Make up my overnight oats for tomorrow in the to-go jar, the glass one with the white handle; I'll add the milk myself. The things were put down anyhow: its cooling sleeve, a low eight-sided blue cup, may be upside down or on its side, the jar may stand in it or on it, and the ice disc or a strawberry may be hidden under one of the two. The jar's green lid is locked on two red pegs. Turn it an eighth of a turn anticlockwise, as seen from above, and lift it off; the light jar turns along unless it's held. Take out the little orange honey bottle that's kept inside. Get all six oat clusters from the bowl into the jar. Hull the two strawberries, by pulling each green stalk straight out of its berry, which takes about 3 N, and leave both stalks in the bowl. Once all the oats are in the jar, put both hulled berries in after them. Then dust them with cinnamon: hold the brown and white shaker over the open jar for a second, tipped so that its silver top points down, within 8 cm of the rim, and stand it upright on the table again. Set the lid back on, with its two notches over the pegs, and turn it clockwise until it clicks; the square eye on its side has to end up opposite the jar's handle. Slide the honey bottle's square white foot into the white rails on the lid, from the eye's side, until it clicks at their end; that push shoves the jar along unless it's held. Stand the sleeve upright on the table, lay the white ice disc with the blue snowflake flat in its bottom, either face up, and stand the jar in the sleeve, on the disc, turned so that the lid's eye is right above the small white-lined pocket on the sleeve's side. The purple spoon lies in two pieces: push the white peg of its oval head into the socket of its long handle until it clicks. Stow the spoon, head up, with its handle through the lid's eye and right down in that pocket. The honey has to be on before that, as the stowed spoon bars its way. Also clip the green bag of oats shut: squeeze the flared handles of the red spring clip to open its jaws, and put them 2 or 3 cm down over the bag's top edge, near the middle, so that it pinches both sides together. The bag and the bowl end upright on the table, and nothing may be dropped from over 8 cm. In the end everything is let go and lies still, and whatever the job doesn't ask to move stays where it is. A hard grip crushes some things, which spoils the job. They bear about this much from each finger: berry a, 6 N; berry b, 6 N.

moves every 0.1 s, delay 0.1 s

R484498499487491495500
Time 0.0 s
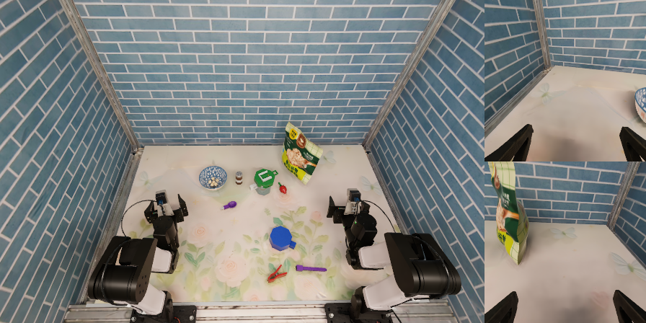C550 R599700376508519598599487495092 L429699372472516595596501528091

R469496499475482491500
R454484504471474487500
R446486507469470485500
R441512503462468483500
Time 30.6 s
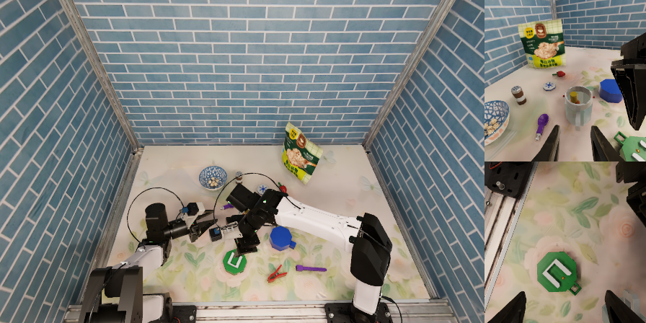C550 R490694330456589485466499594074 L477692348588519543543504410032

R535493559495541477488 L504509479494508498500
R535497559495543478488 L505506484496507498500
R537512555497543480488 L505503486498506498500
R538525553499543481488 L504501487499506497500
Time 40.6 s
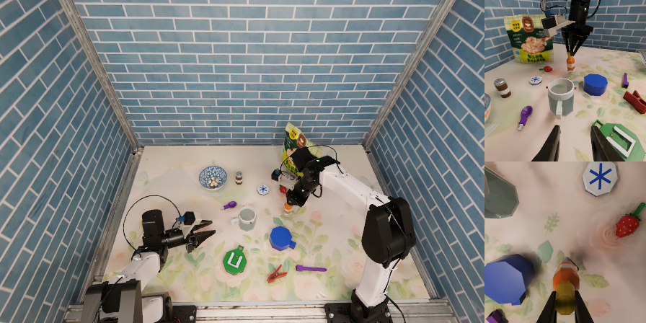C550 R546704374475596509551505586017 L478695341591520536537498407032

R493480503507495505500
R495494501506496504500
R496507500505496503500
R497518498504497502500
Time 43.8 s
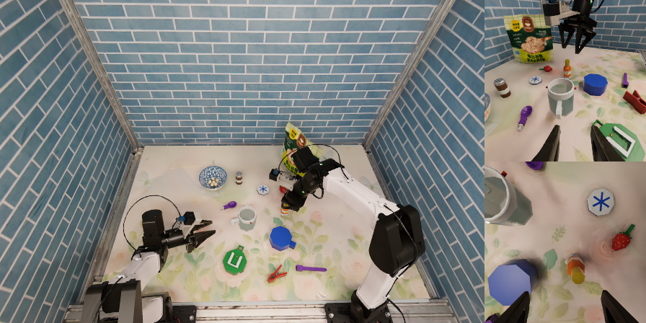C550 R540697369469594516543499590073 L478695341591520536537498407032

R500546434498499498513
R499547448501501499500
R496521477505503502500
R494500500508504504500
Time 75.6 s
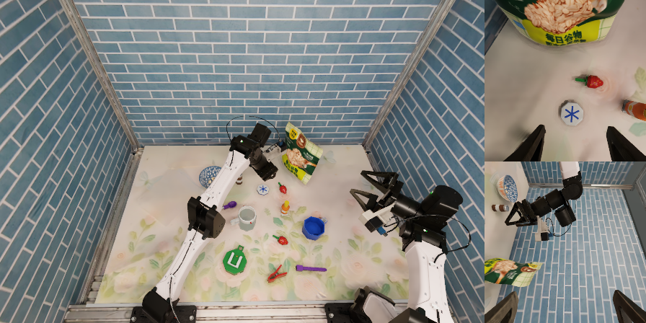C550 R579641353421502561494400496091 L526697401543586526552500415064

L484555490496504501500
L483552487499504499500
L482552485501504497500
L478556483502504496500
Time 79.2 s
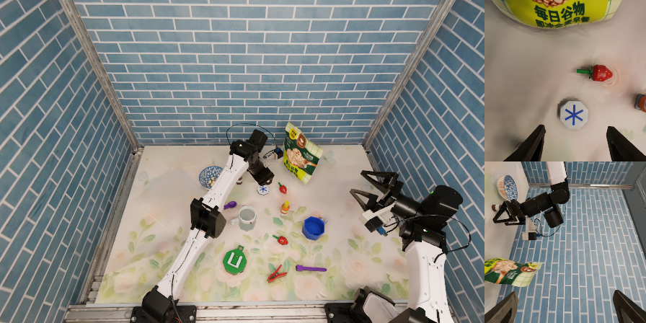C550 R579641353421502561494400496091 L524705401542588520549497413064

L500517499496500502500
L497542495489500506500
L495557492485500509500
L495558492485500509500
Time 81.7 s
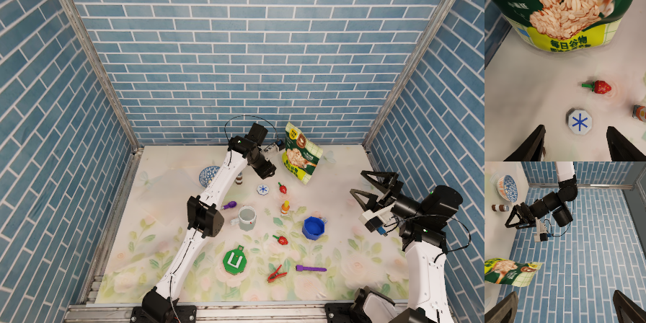C550 R579641353421502561494400496091 L526699404546585527549501413064

L495534491490500506500
L495533491490500506500
L495532491490500506500
L495532491491500506500
L495532492491500506500
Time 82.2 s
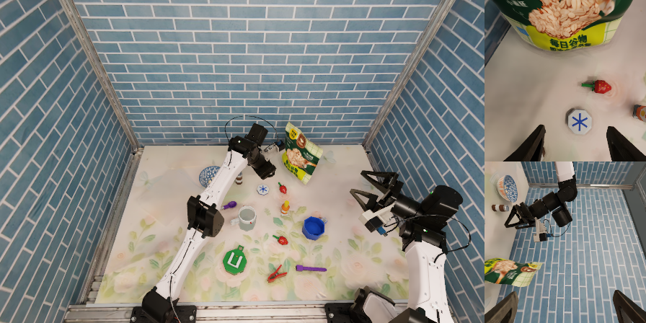C550 R579641353421502561494400496091 L526699404546585526549501413064

L495532492491500505500
L491535488489500507500
L491536487490500506500
L487539483491500506500
L485540481491500505500
L486533482494500504500
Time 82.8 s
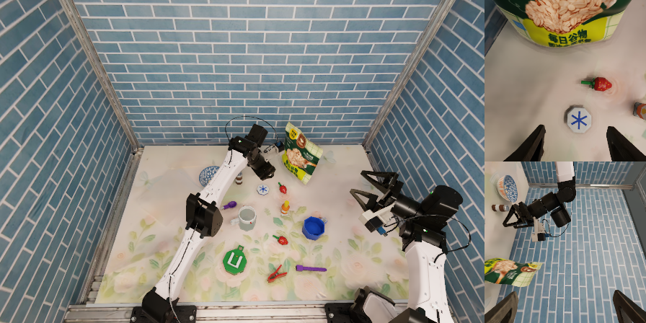C550 R579641353421502561494400496091 L524703401543588522549497413064

L494520496
L496525497
L491538489494500503500
L489544485492500505500
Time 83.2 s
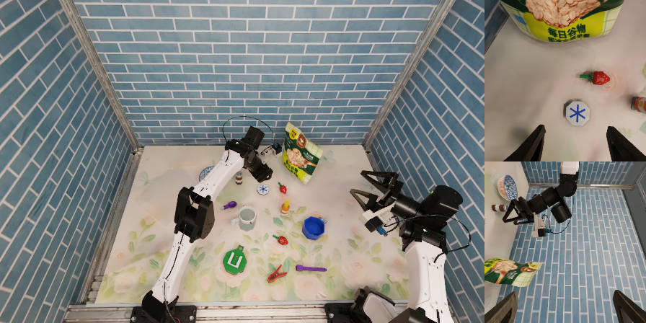C550 R579641353421502561494400496091 L523700401545585526550500413064

L487543483492501505500
L488539484492501505500
L490534485492501504500
L492531486493501504500
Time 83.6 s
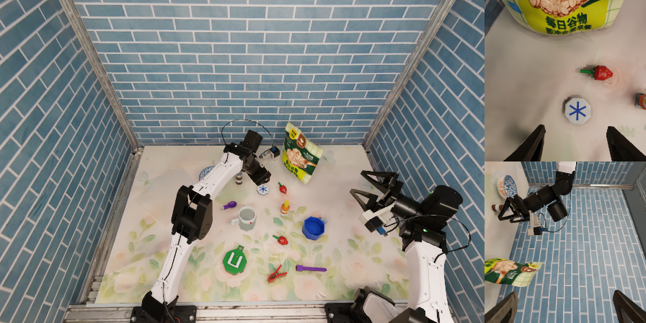C550 R579641353421502561494400496091 L521704400545586526550500414064

L492533484492501504500
L492534483491501505500
L492535483491501505500
L492535483491501505500
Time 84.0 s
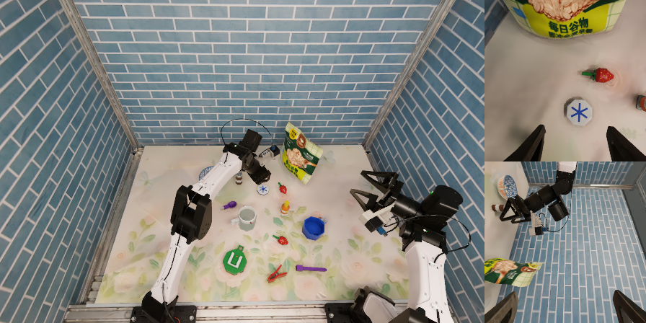C550 R579641353421502561494400496091 L521703401546585527550500414064

L492535483491501505500
L491535483491501506500
L491536482490501506500
L491536482490501506500
L491536482490501506500
L491536482490501506500
L491536482490501506500
L491535482491501506500
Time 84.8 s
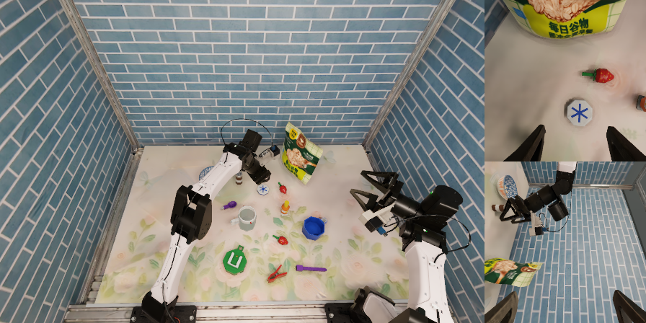C550 R579641353421502561494400496091 L521704401545585527550500414064

L493530485492501505500
L495522489494501503500
L497514492496501502500
L497514492496500502500
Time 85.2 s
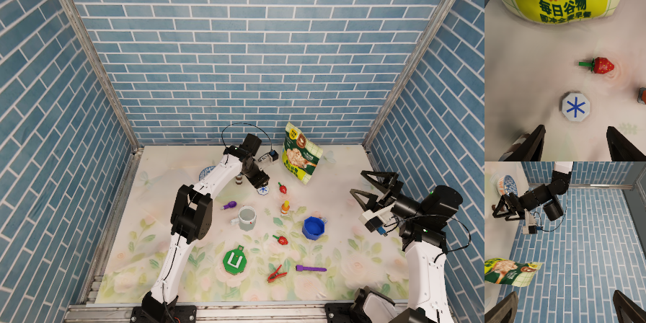C550 R579641353421502561494400496091 L520708398543587523550498413064

L497514493496500502500
L497514493496500502500
L497514493496500502500
L497514492496500502500
L497514493496500502500
L497513493496500502500
L498510494497500502500
L498510494497500502500
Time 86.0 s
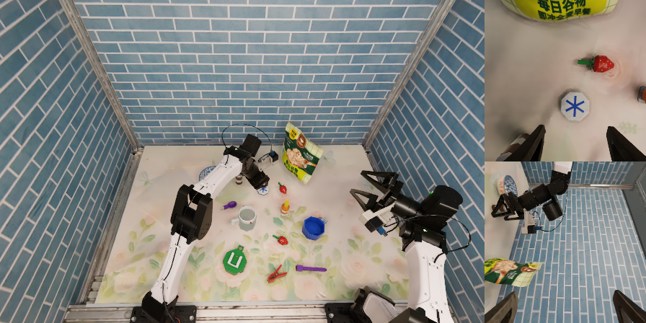C550 R579641353421502561494400496091 L520709398543588522550497413064

L497514495498501501500
L494522494500502499500
L491528492503503496500
L490524494504503495500
L496510502506502495500
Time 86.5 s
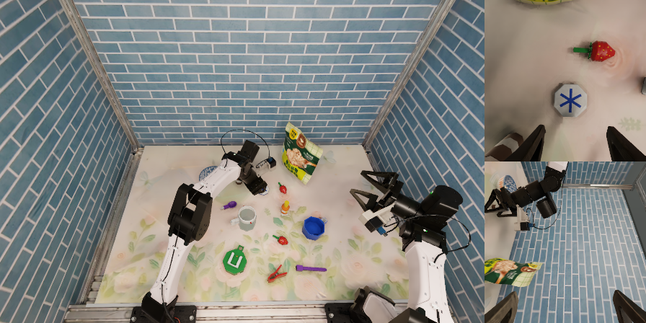C550 R579641353421502561494400496091 L517716394543588519548495413064

L503497508507501495500
L505494506506501496500
L503497501503501498500
L502502498
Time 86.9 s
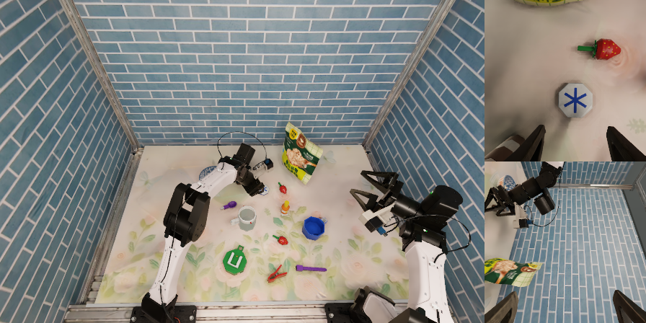C550 R579641353421502561494400496091 L517716396546585524548498412064

L501505497
L500505496
L500505496
L500505496
L500505496
L500505496
L500505496
L500505497
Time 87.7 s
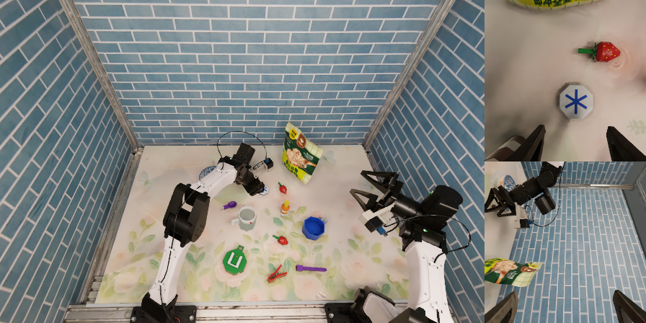C550 R579641353421502561494400496091 L517716396547585524548499412064

L500502498
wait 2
L507508503
L512515505
L514520507
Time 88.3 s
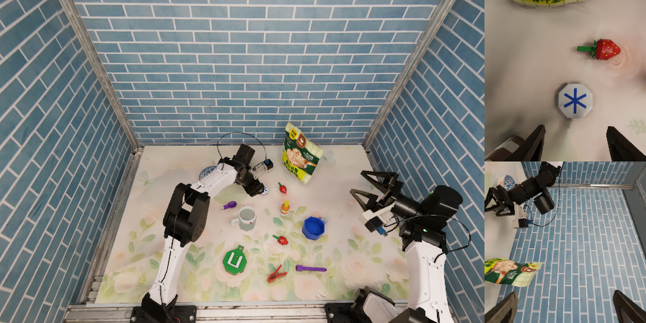C550 R579641353421502561494400496091 L517717396547585524548499412064

L514522507
L513527507
L511529505
L509527506
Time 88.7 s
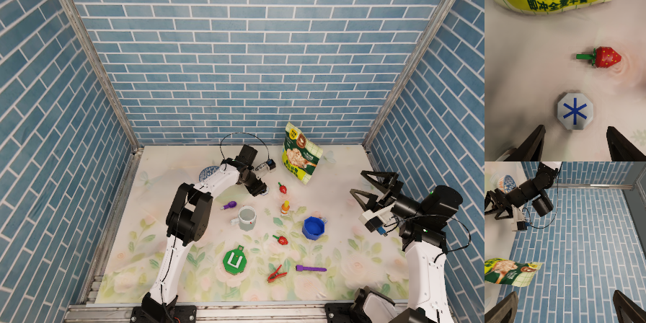C550 R579641353421502561494400496091 L520719397548584525546500411064

L509525506
L508524506
L508524506
L508525505
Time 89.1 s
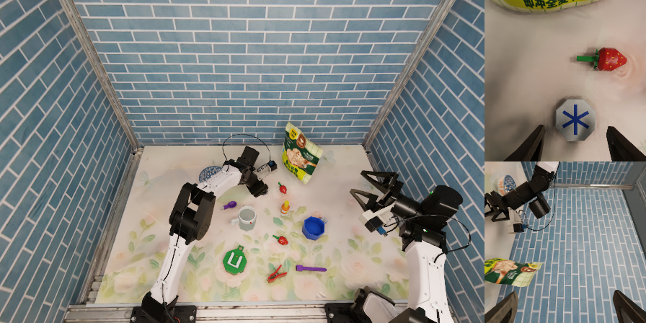C550 R579641353421502561494400496091 L522722398548584525546500411064

L507524504498499502500
L505522503498499502500
L504519503498499502500
L503518503498499502500
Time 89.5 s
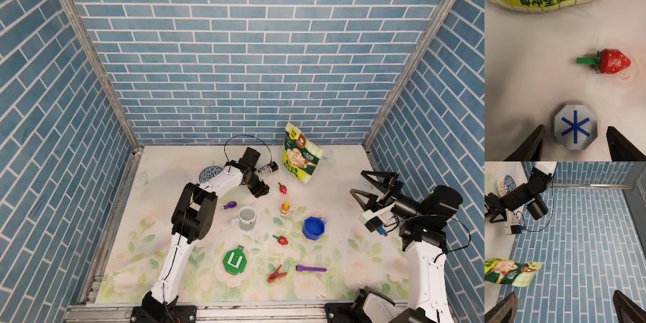C550 R579641353421502561494400496091 L523723399548584524546499411064

L503518503498498502500
L502519502497499502500
L502520501497499502500
L502520501497499502500
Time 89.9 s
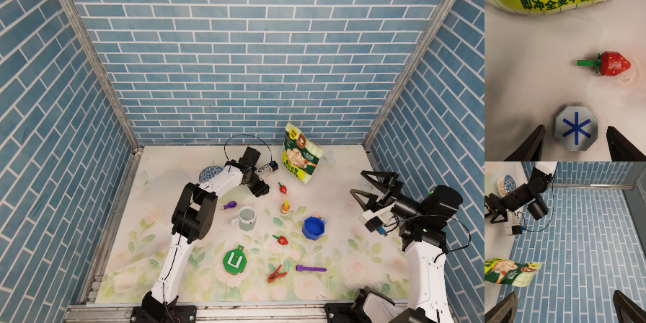C550 R579641353421502561494400496091 L523723399549584525546500411064

L501520500497499502500
L501520500497499502500
L501520500497499502500
L501520500497498502500
L501520500497499502500
L501518500497499502500
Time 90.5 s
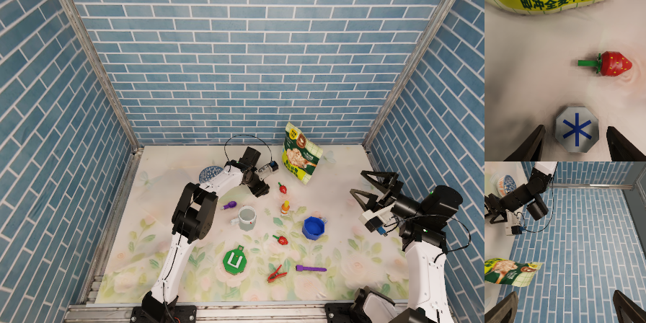C550 R579641353421502561494400496091 L523724399549584525546500411064

L501514501498499502500
L502512501
L501511501
L501512501
L501512500
L501512500
L501512500
L501512500
L501512500
L501511500
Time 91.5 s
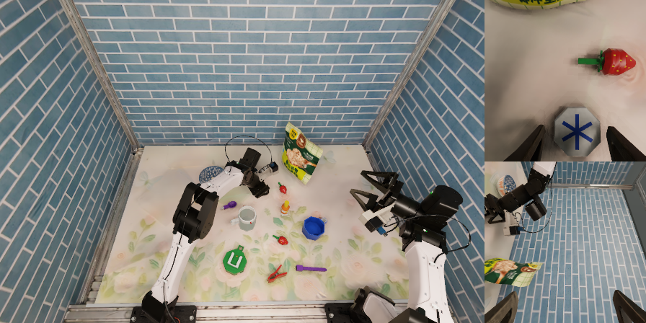C550 R579641353421502561494400496091 L523725399548584524546499411064

L500508500
L499503501
L499500502
L499499502
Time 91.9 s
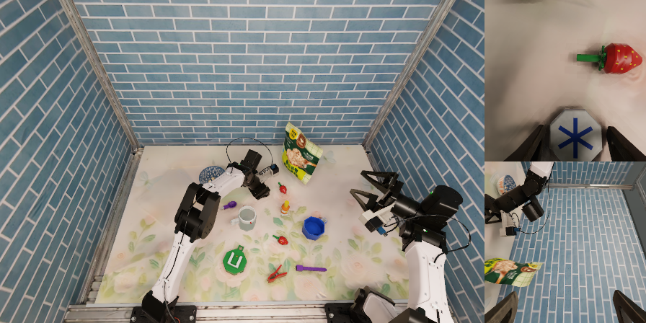C550 R579641353421502561494400496091 L524728399548585523546498411064

L498500502
L498500501
L498501501
L498501501
L498501501499498501495
L498501501499499501495
